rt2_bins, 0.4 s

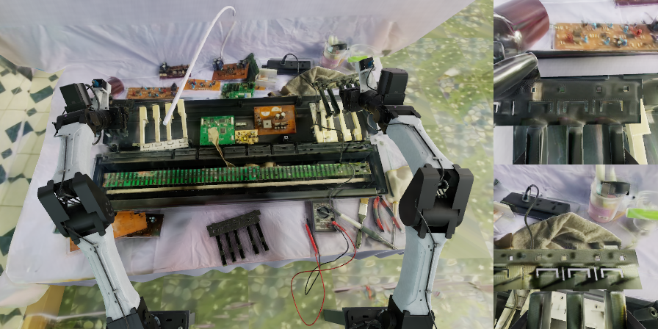R 666 -298 139, 82 20 -54, 24 -97 0, 66. L 623 476 88, 66 -3 -75, -3 -100 2, 64. Camera 58 43 842, 44 0 -90, -2 -100 -1

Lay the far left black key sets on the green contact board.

0 129 127 140 126 138 127 125 128 129 132 129 136 129 127
